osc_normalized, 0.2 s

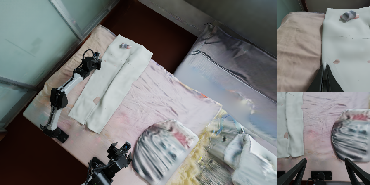R 281 -274 310, 47 1 -88, -1 -100 -2, 94. L 687 321 24, 77 10 -63, 13 -99 0, 9. Camera 491 -248 1194, 13 11 -99, 58 -81 -1

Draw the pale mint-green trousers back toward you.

[0.000, 0.000, 0.000, 0.000, 0.000, 0.000, -1.00, 0.001, 0.002, 0.001, -0.002, -0.003, -0.002, 1.00]
